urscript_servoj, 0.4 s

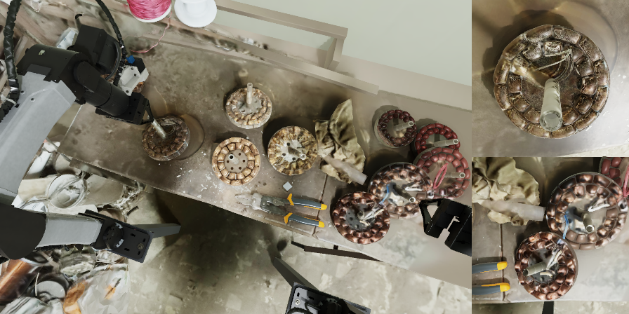R joints -13 77 99 -85 -6 -10, 272 -355 313, 46 1 -89, -2 -100 -2, 93. L joints 5 92 83 -74 12 1, 311 299 168, 13 -20 -97, 3 -98 20, 51. Camera 145 -1 762, 23 7 -97, 31 -95 1
servoj([-0.2255, 1.3484, 1.7266, -1.4845, -0.1100, -0.1792]) # right
rq_move(0) # right
servoj([0.0803, 1.6094, 1.4401, -1.2865, 0.2105, 0.0240]) # left
rq_move(116) # left

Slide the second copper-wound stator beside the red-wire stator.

servoj([0.0333, 1.6468, 1.2217, -1.0132, 0.2115, -0.0211]) # left
rq_move(113) # left
